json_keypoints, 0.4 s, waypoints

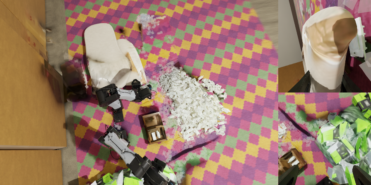R 184 -335 313, 38 -29 -88, -62 -78 -1, 92. L 177 310 66, 3 89 -46, -4 -46 -89, 49. Camera 107 -188 1292, 6 32 -95, 98 -20 0
{"right": {"points": [139.1, -300.3, 418.9, 219.3, -291.3, 313.9, 149.5, -379.2, 313.0]}, "left": {"points": [172.4, 203.4, 120.5, 175.0, 294.3, 35.0, 178.0, 325.7, 96.1]}}

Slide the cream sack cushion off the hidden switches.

{"right": {"points": [139.0, -300.2, 418.8, 219.2, -291.2, 313.7, 149.4, -379.0, 312.8]}, "left": {"points": [175.3, 203.3, 124.4, 181.0, 303.2, 56.9, 181.9, 315.9, 81.2]}}
